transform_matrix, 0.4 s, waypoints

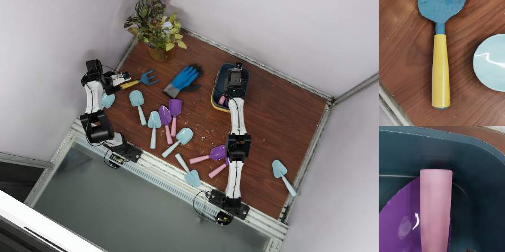R 574 -63 87, 58 4 -81, 21 -97 11, 37. L 276 466 121, 43 -14 -89, -65 -73 -20, 47. Camera -36 -100 1482, 20 10 -97, 46 -89 0
right matrix: 0.782 0.215 0.585 0.574 0.240 -0.970 0.035 -0.063 0.575 0.113 -0.810 0.087; gripper: 0.037
left matrix: 0.619 -0.655 0.434 0.276 -0.670 -0.728 -0.143 0.466 0.410 -0.203 -0.889 0.121; gripper: 0.047

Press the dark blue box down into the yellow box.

right matrix: 0.782 0.209 0.587 0.565 0.093 -0.970 0.223 -0.104 0.616 -0.120 -0.778 0.142; gripper: 0.043
left matrix: 0.617 -0.656 0.435 0.277 -0.671 -0.727 -0.144 0.466 0.411 -0.203 -0.889 0.121
